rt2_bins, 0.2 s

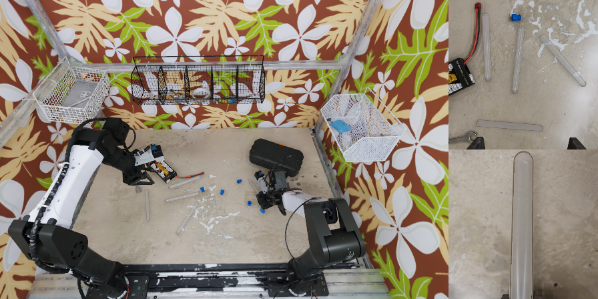R 327 -226 14, 46 24 -85, 45 -89 0, 14. L 295 194 246, 14 -41 -90, -95 -32 0, 54. Camera -124 -64 874, 65 0 -76, -2 -100 -1

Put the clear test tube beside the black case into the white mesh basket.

0 128 128 131 128 128 129 255 128 128 128 128 128 127 109
